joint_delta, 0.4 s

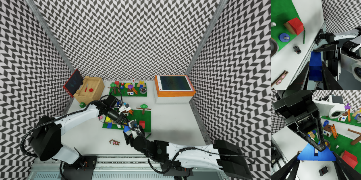R joints 78 64 26 7 34 28, 159 -11 153, 70 58 -42, 58 -80 -15, 76. L joints -34 94 63 -41 59 -13, 188 -2 162, -37 -80 -48, -31 -38 87, 26. Camera -47 -54 795, 64 1 -77, 0 -100 -1

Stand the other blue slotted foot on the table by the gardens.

R498499499504495496514 L501503502496503500488
